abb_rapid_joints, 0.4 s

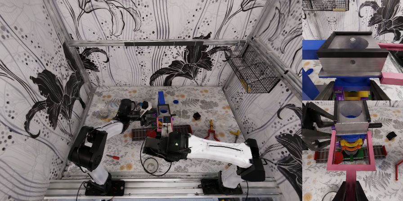R joints 79 95 92 -76 45 74, 183 -9 252, 72 -1 -69, -1 -100 1, 15. L joints -18 96 49 30 65 13, 323 31 216, 8 -98 -15, -100 -9 0, 54. Camera -129 58 897, 64 0 -77, -1 -100 -1
T_ROB_R: MoveAbsJ [78.5,95.0,91.6,-76.3,44.5,73.7], vmax, fine, tool0;
T_ROB_R: g_MoveTo 15.2;
T_ROB_L: MoveAbsJ [-18.1,95.9,49.1,30.3,65.0,13.4], vmax, fine, tool0;
T_ROB_L: g_MoveTo 53.9;

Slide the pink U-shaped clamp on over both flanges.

T_ROB_R: MoveAbsJ [77.7,93.2,89.2,-73.7,44.2,71.5], vmax, fine, tool0;
T_ROB_R: g_MoveTo 0.0;
T_ROB_L: g_MoveTo 13.8;
